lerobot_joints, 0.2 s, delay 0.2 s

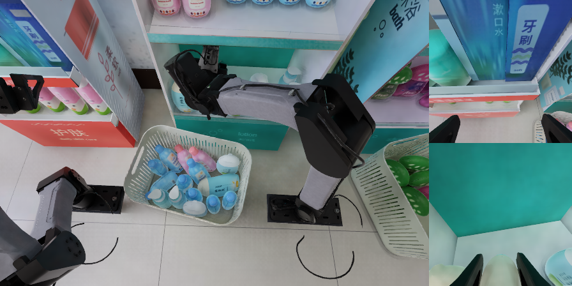R joints 54 104 71 -7 57 38, 374 -37 379, 92 -16 -37, -18 -98 -3, 40. L joints 39 38 66 -66 32 23, 187 363 516, 85 1 -53, 1 -100 -1, 92. Camera -99 -64 905, 39 2 -92, 5 -100 0
{"right_j1.pos": 54.4, "right_j2.pos": 104.4, "right_j3.pos": 71.2, "right_j4.pos": -7.3, "right_j5.pos": 57.3, "right_j6.pos": 37.7, "right_grip.pos": 44, "left_j1.pos": 38.6, "left_j2.pos": 37.6, "left_j3.pos": 65.9, "left_j4.pos": -66.2, "left_j5.pos": 32.2, "left_j6.pos": 23.4, "left_grip.pos": 100}

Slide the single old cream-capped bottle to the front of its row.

{"right_j1.pos": 54.4, "right_j2.pos": 105.6, "right_j3.pos": 71.2, "right_j4.pos": -9.2, "right_j5.pos": 57.1, "right_j6.pos": 38.1, "right_grip.pos": 0, "left_j1.pos": 38.6, "left_j2.pos": 37.6, "left_j3.pos": 65.9, "left_j4.pos": -66.2, "left_j5.pos": 32.2, "left_j6.pos": 23.4, "left_grip.pos": 100}
